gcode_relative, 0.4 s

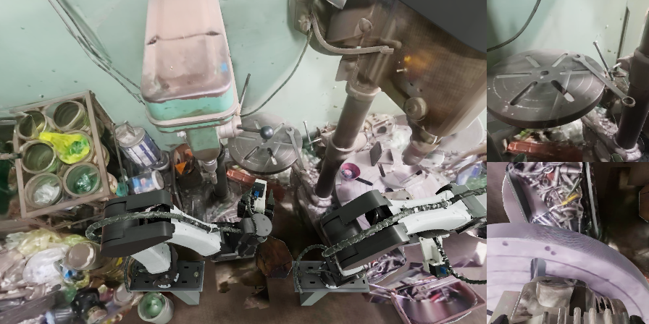R 89 -436 68, 20 -3 -98, -17 98 -7, 74. L 210 -43 84, 95 -27 -18, -28 -96 -1, 51. Camera -184 -11 817, 56 3 -83, 1 -100 -3

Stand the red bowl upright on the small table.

T1 G91 G1 X3.0 Y-1.3 Z48.8 A-0.2 B-0.9 C0.0 S74.1
T2 G91 G1 X0.0 Y0.0 Z0.0 A0.0 B0.0 C0.0 S49.9
